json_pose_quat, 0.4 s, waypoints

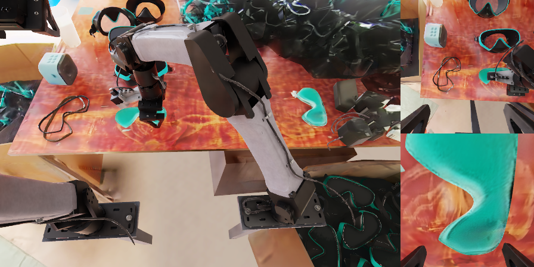R 308 93 23, -2 -3 -100, 100 -2 -2, 91. L 281 282 319, 48 1 -88, 3 -100 0, 92. Camera -85 -3 555, 51 -6 -86, -6 -100 3
{"right": {"position": [0.308, 0.093, 0.023], "rotation": [0.003, 0.715, 0.699, -0.019], "gripper": 0.091}, "left": {"position": [0.281, 0.282, 0.319], "rotation": [0.005, -0.968, -0.012, -0.249], "gripper": 0.092}}

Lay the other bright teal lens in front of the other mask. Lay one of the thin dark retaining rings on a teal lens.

{"right": {"position": [0.301, 0.045, 0.058], "rotation": [0.002, 0.765, 0.644, -0.003], "gripper": 0.092}}
